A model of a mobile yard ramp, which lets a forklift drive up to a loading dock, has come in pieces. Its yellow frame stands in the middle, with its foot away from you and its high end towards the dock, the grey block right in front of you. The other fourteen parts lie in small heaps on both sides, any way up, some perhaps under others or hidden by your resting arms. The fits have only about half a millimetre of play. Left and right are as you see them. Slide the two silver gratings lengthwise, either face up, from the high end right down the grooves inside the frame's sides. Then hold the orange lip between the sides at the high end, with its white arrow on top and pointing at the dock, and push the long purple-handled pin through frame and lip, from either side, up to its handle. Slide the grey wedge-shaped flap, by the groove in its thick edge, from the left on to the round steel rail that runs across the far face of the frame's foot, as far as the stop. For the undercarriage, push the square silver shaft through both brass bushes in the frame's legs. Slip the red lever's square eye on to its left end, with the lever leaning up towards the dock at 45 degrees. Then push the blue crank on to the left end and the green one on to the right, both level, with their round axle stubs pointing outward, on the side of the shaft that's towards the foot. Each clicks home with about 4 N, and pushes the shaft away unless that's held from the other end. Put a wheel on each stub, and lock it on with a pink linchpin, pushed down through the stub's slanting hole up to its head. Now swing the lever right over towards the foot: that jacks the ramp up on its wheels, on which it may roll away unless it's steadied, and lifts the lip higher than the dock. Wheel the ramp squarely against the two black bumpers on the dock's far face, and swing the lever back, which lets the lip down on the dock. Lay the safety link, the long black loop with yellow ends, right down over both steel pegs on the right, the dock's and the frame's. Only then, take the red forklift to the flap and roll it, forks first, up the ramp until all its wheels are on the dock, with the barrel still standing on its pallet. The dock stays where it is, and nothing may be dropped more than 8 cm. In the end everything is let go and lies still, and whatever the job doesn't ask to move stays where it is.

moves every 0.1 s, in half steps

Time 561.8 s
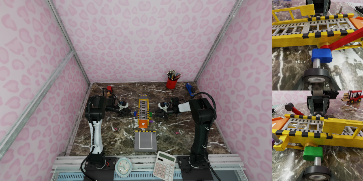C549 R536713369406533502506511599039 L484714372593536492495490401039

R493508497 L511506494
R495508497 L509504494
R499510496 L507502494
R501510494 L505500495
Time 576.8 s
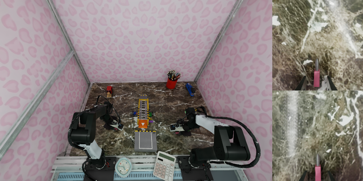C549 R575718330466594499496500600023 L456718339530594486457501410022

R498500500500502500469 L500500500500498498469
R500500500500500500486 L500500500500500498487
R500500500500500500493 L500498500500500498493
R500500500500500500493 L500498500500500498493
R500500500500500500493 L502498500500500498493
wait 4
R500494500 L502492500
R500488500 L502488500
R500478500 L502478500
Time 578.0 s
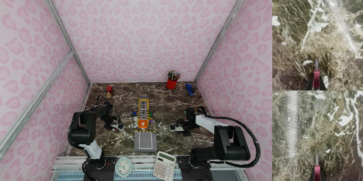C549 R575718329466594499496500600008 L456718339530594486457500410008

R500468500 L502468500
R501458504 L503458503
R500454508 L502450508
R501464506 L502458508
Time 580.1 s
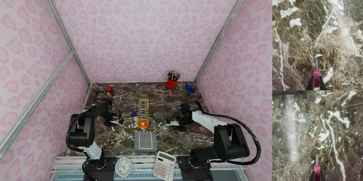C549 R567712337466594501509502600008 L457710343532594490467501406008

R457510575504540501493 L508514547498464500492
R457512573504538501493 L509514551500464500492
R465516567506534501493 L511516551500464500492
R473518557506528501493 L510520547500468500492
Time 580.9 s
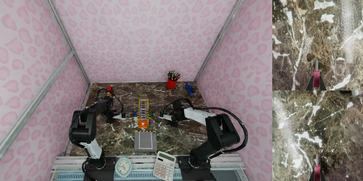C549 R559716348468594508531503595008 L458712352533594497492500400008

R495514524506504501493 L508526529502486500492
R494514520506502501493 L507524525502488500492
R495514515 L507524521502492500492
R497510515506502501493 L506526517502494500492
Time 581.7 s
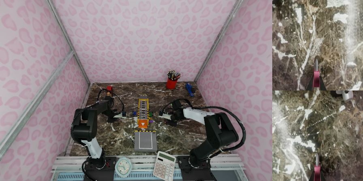C549 R558717351467594511533500594008 L459715355534594500497501400008

R500508500 L505520503
R501508496 L504520501
R501506496 L504520501
R501504496 L502518500
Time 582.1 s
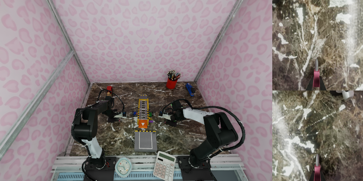C549 R558718351468594512533500594008 L459716356534594500498501400008

L502512498
L500506498
hold
hold
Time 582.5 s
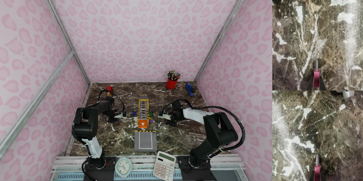C549 R558718351468594512533500594008 L459717356534594500499501400008

hold
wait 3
R500500498498500500516 L500500498500500500515
R500500498498500500516 L500500498500500500515
R500500498498500500513 L500500498500500500513
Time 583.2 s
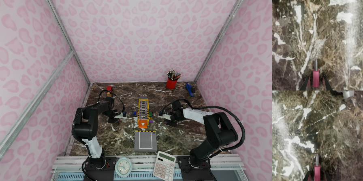C549 R558718351468594512533500594023 L459718355534594500499501400022

hold
hold
hold
R500496500 L498496500
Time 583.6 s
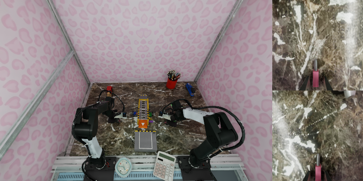C549 R558719350468594511533500594023 L459718355534594500499500400022

R500492502 L496492501
R502484502 L494484501
R502476502 L494478501
R505464503 L492466502500498498500
R505452505 L493454504
R506446509510500510500 L490444510504500491500
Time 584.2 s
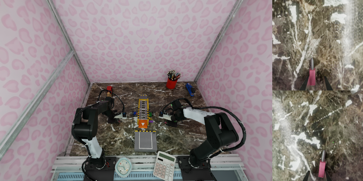C549 R559717348469595508533503594023 L459716353534594497499497400022

R507442513514500515500 L488440513507500486500
R506450511516500527500 L486448511507500474500
R503462505516498535500 L488456509507500466500
R500474500517496541500 L492464508508502459500
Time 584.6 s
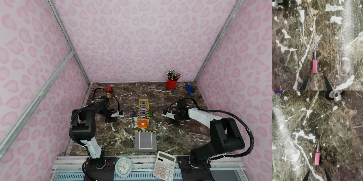C549 R562712349460591513536503593023 L456712354545589499502498400022

R496480501520494545500 L496470509507502456500
R490478508523494542532 L502476508506504460533
R488474513525494538532 L503482505504504464533
R485470518522492528519 L505482505505506474518
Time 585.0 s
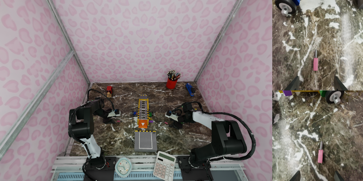C549 R563712347446582517537505593054 L455710354560580500503498400054

R485470518519492520500 L506482507505506485500
R487474515517494513500 L506484507504504491500
R490478512514496509500 L504486507503502493500
R494480511512498508500 L502486508503502495500
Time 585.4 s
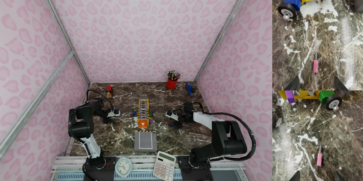C549 R561711348442579519535503594055 L456709354563578500502499400054

R494482510510498506500 L500488508
R496484509510498506500 L499490506
R497490505505498503500 L498494502
R500496502
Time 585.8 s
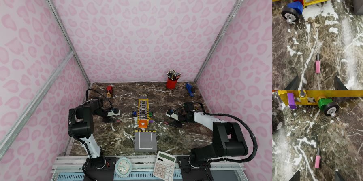C549 R561709349440577521534501594055 L456708355564577501501501400054

hold
hold
hold
hold
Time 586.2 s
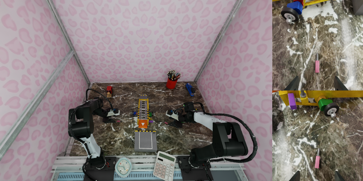C549 R561709349439577521534500594055 L456708355564577501501500400054

R498512498500514500476 L504512499500498500476
R493524497500526500476 L510524498500496502477
R492530500500526500486 L512532497500498502487
R492528512502518498500 L513538495
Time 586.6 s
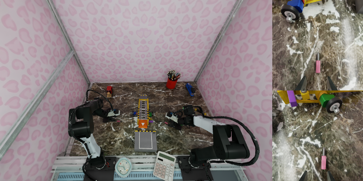C549 R559712346440576524540503592032 L456710355564577502502501400032

R498522527505514497500 L514536497
R499524523505510495500 L514534497
R499530515501506494500 L514530497
R498528511501506494500 L513530495
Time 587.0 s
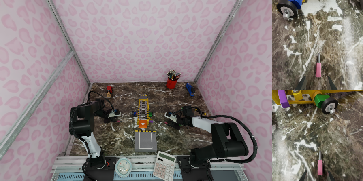C549 R559714349440575528543501590032 L457713356564577502502501400032

R501526512501504494500 L513526495
R500522510501504494500 L511524494
R502520508499504494500 L509520494
R501516506499504494500 L508518492
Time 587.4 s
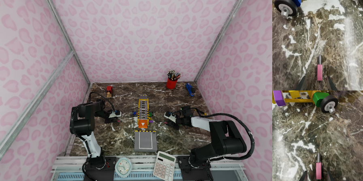C549 R558716350440575528543501590032 L457715356564577503502502400032

R503516505499504494500 L508514490
R503514503499504494500 L508514490
R504516501499504494500 L508512490
R504514501499504494500 L508512490
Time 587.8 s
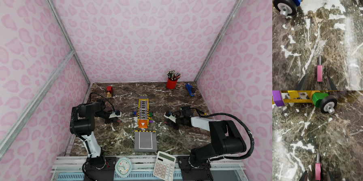C549 R558716350440575529543500590032 L458716356564577502502502400032

R504514501499504494500 L507510492
R503512503499504494500 L503506497
R503508503499502496469 L500504500500498500468
R502504502500502498469 L500502500500498500468
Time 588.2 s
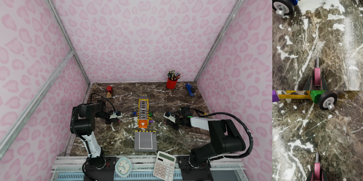C549 R558718350442576529544500590011 L459717355564577502502501400011

R502502500500500500486 L500500498500500500487
R502500500500500500493 L498500498500500500493
R502500500500500500493 L498500498500500500493
R502500498500500500493 L498500498500500500493
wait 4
R500494498 L500494498
R500488498 L500488498
R500480498 L502478498
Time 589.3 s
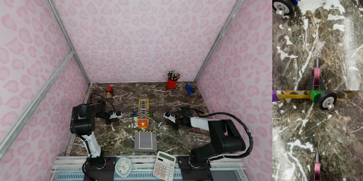C549 R558718350442576529545500589008 L459717355564577502503500400008

R500470498 L502468498
R498460502 L500458500
R498454509 L499450506
R499460513 L498454511
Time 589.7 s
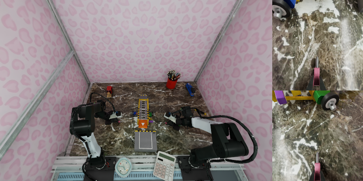C549 R559715348443577528545501589008 L459715353564577500503498400008

R498468517 L497462515506500501493
R497476515 L499472513
R497478515 L499476513
R498478519 L499476515506500501493
